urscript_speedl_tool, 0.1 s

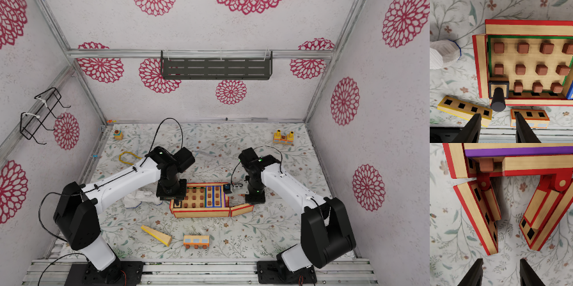R 132 793 371, -3 100 6, 2 -6 100, 42. L -161 769 360, 0 100 0, 100 0 2, 39. Camera 890, -1 77 63, 100 1 0

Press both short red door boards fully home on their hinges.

speedl(in_tool([0.000, 0.000, 0.000, 0.00, 0.00, 0.00]), a=5) # right
rq_move(137) # right
speedl(in_tool([0.000, 0.000, 0.000, 0.00, 0.00, 0.00]), a=5) # left
rq_move(147) # left
